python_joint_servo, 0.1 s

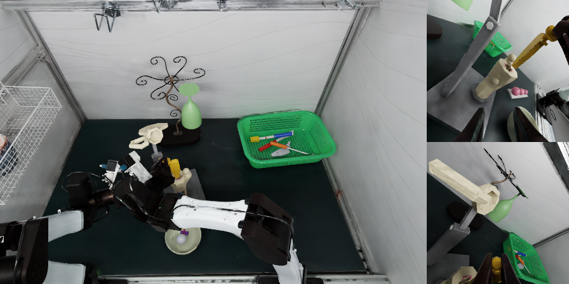R joints 71 112 87 1 74 -22, 308 90 264, 99 -8 -12, 3 -70 71, 12. L joints 6 79 21 32 70 -16, 284 176 145, 40 -90 -15, -66 -40 64, 38. Camera -140 -65 878, 65 0 -76, -1 -100 0
right.servo_j([1.241, 1.950, 1.513, 0.010, 1.292, -0.378])
right.gripper.move(0.012)
left.servo_j([0.100, 1.384, 0.370, 0.567, 1.219, -0.277])
left.gripper.move(0.038)

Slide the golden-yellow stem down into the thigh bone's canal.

right.servo_j([1.246, 1.958, 1.503, 0.152, 1.343, -0.439])
right.gripper.move(0.000)
left.gripper.move(0.039)
